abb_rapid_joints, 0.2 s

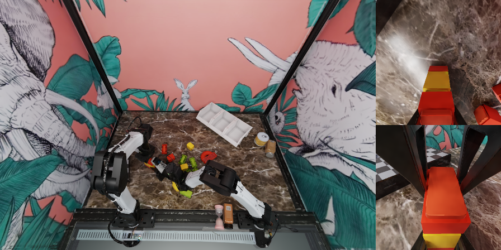R joints 65 140 75 49 6 0, 268 247 35, 49 83 -28, 86 -50 1, 31. L joints -6 97 66 -61 -2 -67, 287 279 78, -3 3 -100, 87 -49 -4, 31. Camera -113 53 894, 63 0 -77, 1 -100 1
T_ROB_R: MoveAbsJ [65.4,140.2,75.3,49.0,5.6,0.3], vmax, fine, tool0;
T_ROB_R: g_MoveTo 30.7;
T_ROB_L: MoveAbsJ [-5.9,97.1,66.4,-60.6,-1.5,-66.5], vmax, fine, tool0;
T_ROB_L: g_MoveTo 30.8;

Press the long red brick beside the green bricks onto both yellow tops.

T_ROB_R: g_MoveTo 0.0;
T_ROB_L: MoveAbsJ [-6.0,97.2,66.4,-60.6,-1.9,-66.5], vmax, fine, tool0;
T_ROB_L: g_MoveTo 0.0;
